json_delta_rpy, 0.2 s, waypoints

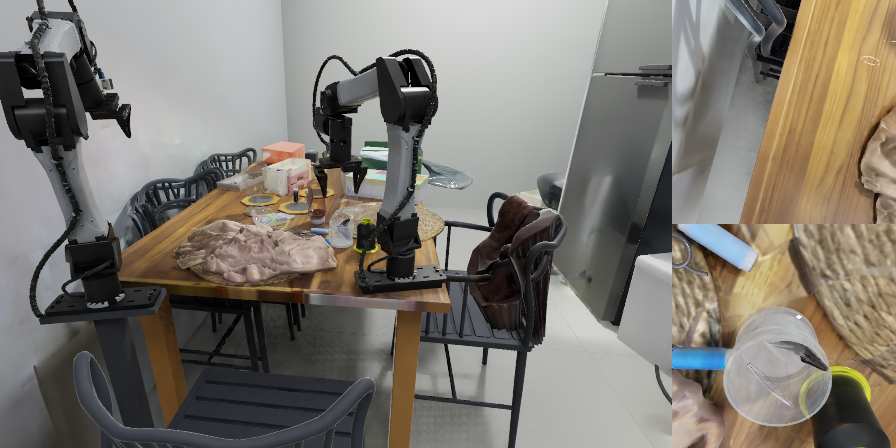R 249 -214 150, 5 -1 -100, 19 -98 1, 88. L 271 347 314, 46 -1 -89, 0 -100 2, 93. Camera -727 -57 451, 92 -14 -37, -15 -99 0

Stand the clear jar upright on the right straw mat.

{"right": {"position": {"x": -10.4, "y": -1.2, "z": -3.0}, "rotation": {"roll": 0.1, "pitch": 3.4, "yaw": 1.0}}, "left": {"position": {"x": -0.1, "y": -0.1, "z": 0.1}}}
